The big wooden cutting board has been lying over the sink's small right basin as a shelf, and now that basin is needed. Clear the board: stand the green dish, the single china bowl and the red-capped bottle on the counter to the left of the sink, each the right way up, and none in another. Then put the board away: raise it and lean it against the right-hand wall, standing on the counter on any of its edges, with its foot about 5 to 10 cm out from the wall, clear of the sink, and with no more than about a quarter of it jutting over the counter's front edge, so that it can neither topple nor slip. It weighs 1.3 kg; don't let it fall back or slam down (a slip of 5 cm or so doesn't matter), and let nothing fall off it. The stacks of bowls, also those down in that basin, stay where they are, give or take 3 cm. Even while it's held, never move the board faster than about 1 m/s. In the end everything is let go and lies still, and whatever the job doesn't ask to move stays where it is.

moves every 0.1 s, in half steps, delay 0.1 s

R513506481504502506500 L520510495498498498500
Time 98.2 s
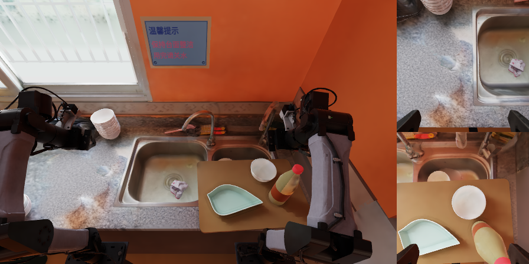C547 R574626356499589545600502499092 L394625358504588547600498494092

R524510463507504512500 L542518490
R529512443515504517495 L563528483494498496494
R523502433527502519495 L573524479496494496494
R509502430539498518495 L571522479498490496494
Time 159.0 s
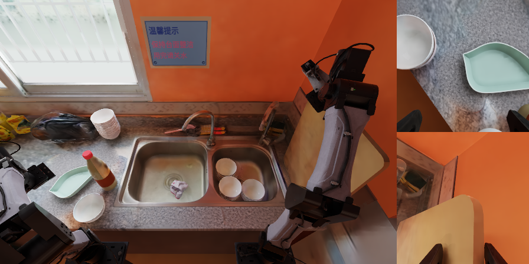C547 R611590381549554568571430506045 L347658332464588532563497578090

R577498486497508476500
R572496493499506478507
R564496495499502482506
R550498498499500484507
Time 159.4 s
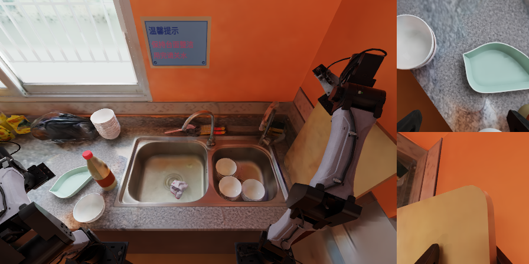C547 R623591378557552564566425503053 L347658332464588532563497578090

R542498504499498486505
R533502511499494488505
R527504511500494490500
R519498511502494490500
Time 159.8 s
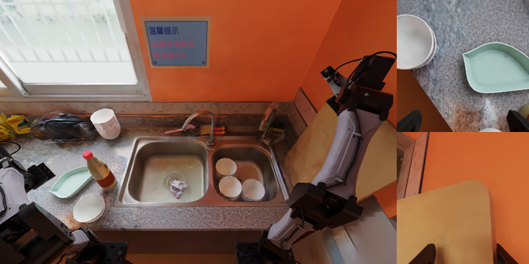C547 R629590377561549563562421501059 L347658332464588532563497578090

R508492510506494490500
R500482508510492490500
R496474502511492487500
R490464496515492487500
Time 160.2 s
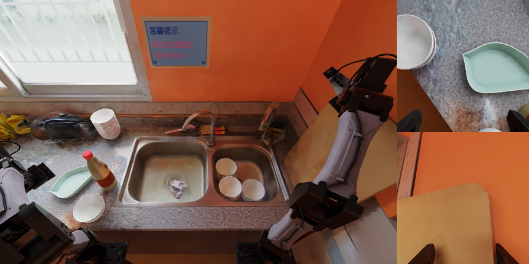C547 R631590378562546563560420500060 L347658332464588532563497578090

R490454494517492485500
R471452489515494485500
R455456486511494487500
R439466481508496490500
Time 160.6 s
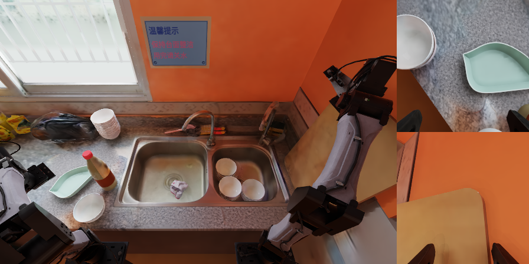C547 R629587377562541567557418497060 L347658332464588532563497578090

R429474477506498492500
R429484471504502494505
R432492465504504496505
R434500463502506498512
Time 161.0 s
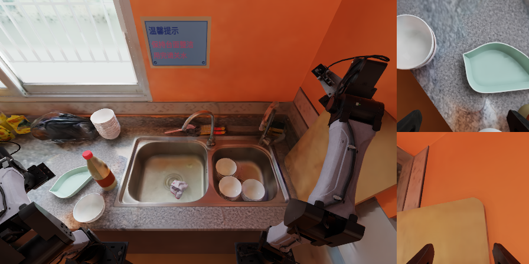C547 R615583375560537571555417498064 L347658332464588532563497578090

R440506461500508498510
R463506470500510500505
R471510469498510500510
R475510473498510500510
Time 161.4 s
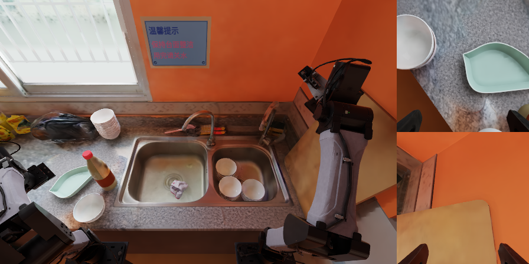C547 R606582371560536571555416496077 L347658332464588532563497578090

R469514473496508500506
R475510473498508498500
R481508473498508498507
R487508475498508498507
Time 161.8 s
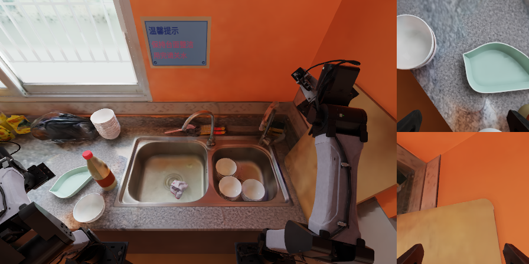C547 R601583369560537571555416497086 L347658332464588532563497578090

R487508479498508498500
R487510481498508500500
R487510481498506500500
R489510480498506498500
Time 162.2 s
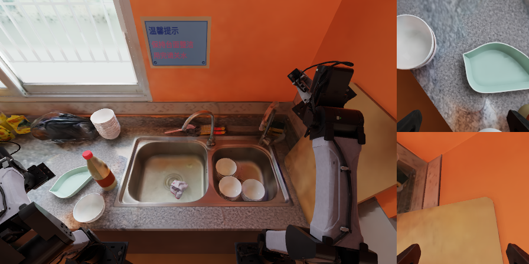C547 R598583368561537570555416496089 L347658332464588532563497578090

R495508480498506498500
R499506484498506498500
R501506486
R501506488
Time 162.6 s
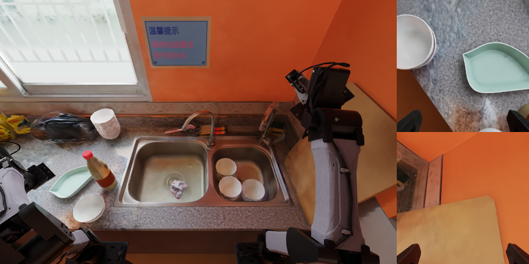C547 R597583367561537570555416496089 L347658332464588532563497578090

R501506488
R502506490
R502504490
R500502494
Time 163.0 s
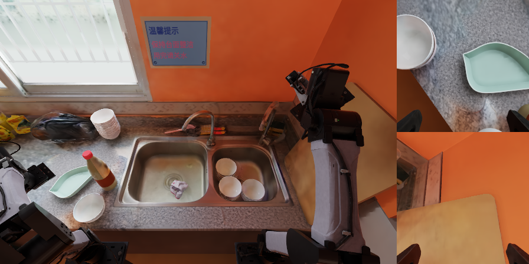C547 R597584366562537569554416496089 L347658332464588532563497578090

hold
hold
hold
hold
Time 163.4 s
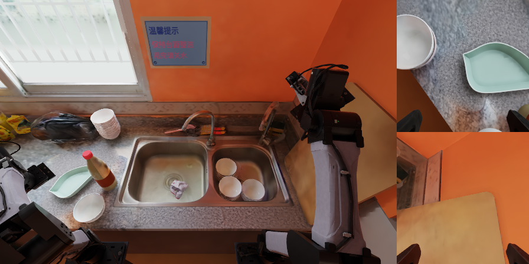C547 R597584366563537568554416495089 L347658332464588532563497578090

hold
hold
hold
hold
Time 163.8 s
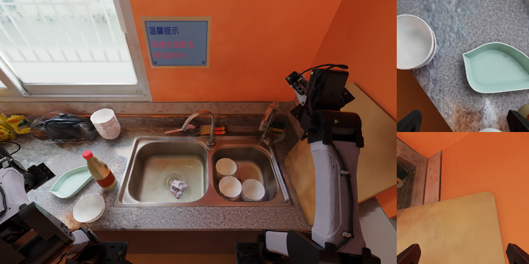C547 R597584366563537568554416495089 L347658332464588532563497578090

hold
hold
hold
hold
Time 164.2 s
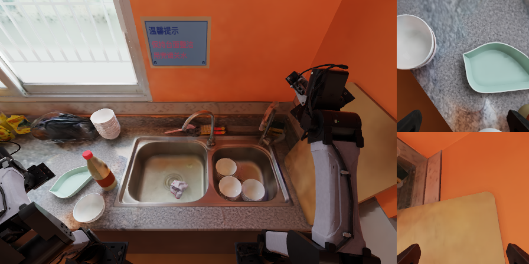C547 R597584366563537568554416495089 L347658332464588532563497578090

hold
hold
hold
hold
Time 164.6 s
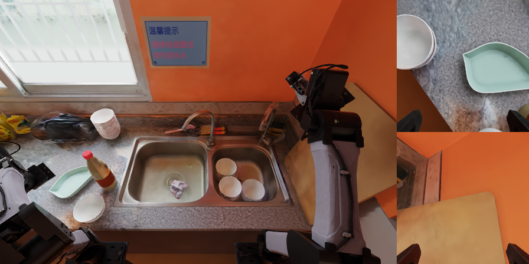C547 R597584366563537568554416495089 L347658332464588532563497578090

done
